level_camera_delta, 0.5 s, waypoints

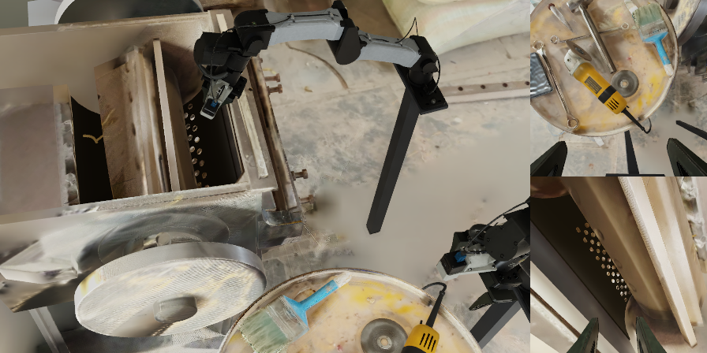R -130 1293 1002, -41 91 -8, -88 -37 29, 35. L 356 1112 451, -47 87 -17, -30 3 95, 92. Camera 1433, 0 85 52, 100 0 0

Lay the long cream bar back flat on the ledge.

R543468526513468490501 L500500500500500500500
